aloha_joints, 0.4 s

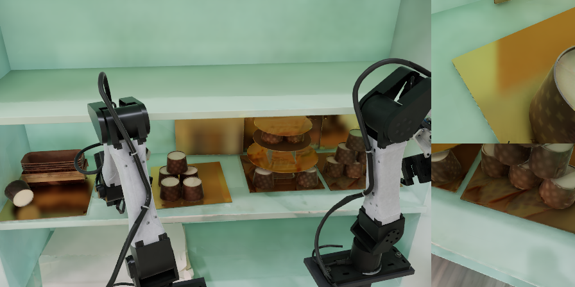R joints -87 80 53 -72 -51 -100, 142 -411 141, 77 14 -62, 17 -98 -1, 91. L joints 12 118 43 38 44 28, 439 207 12, 71 -55 -43, -62 -79 0, 0. Camera -571 253 680, 85 -21 -48, -24 -97 0
[0.214, 2.057, 0.750, 0.660, 0.775, 0.482, 0.00, -1.512, 1.400, 0.925, -1.262, -0.891, -1.752, 0.99]

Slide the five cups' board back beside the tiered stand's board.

[0.176, 2.096, 0.807, 0.648, 0.751, 0.456, 0.00, -1.512, 1.400, 0.925, -1.262, -0.891, -1.752, 1.00]
